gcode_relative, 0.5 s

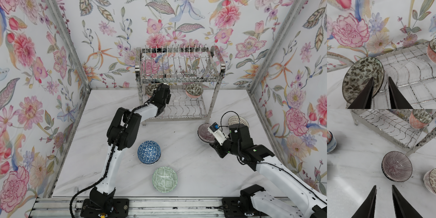R 252 -188 128, 60 36 -71, 61 -78 13, 32. L 604 57 121, 92 -6 -39, -15 -97 -20, 31. Camera -168 60 870, 65 -1 -76, -1 -100 0

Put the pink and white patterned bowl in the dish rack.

T1 G91 G1 X50.2 Y29.4 Z-9.9 A1.3 B-3.0 C-0.7 S32.4
T2 G91 G1 X-31.6 Y-2.7 Z35.0 A-0.8 B-5.2 C-2.9 S31.6
